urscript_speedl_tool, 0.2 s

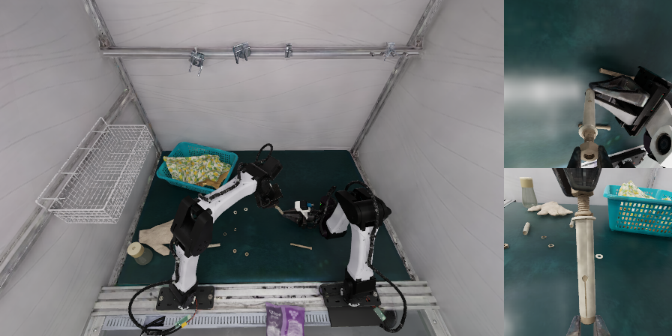R 151 825 433, -98 10 14, 14 -6 99, 10. L 99 734 428, 41 91 5, 88 -41 23, 12. Camera 882, 0 76 65, 100 -1 0

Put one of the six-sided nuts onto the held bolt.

speedl(in_tool([0.000, 0.002, 0.000, -0.02, 0.00, 0.00]), a=5) # right
rq_move(255) # right
speedl(in_tool([0.002, -0.006, 0.003, 0.02, 0.02, 1.65]), a=5) # left
rq_move(255) # left
